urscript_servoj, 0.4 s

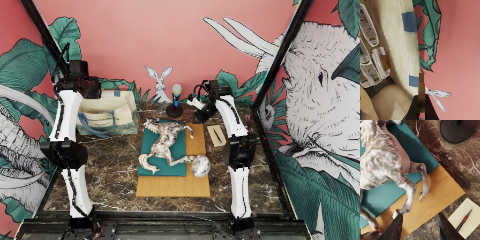R joints 11 131 136 -80 -25 -35, 471 -149 184, 15 45 -88, 76 -62 -18, 46. L joints 5 126 145 -62 0 -87, 563 343 306, 72 5 -69, 69 0 72, 7. Camera -123 -61 900, 64 0 -77, 1 -100 1
servoj([0.1902, 2.2782, 2.3716, -1.4044, -0.4425, -0.6125]) # right
rq_move(130) # right
servoj([0.0794, 2.1979, 2.5308, -1.0850, -0.0056, -1.5235]) # left
rq_move(235) # left

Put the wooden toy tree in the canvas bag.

servoj([0.1197, 2.3323, 2.3393, -1.3615, -0.2772, -0.4759]) # right
rq_move(132) # right
servoj([0.0834, 2.3620, 2.6279, -1.1307, -0.0604, -1.5686]) # left
rq_move(255) # left
